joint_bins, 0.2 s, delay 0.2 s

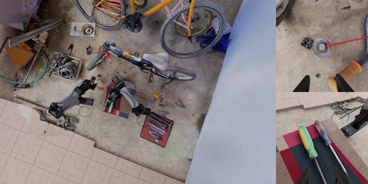R joints 48 95 90 -90 -50 -102, 85 -37 361, -62 48 -62, 56 82 7, 41. L joints -26 56 19 -18 -1 -3, 220 233 156, 51 -22 -83, -39 -92 0, 45. Camera 99 -269 1445, 8 1 -100, 17 -99 1

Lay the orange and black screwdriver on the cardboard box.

100 107 120 127 144 152 114 128 128 128 128 128 128 127
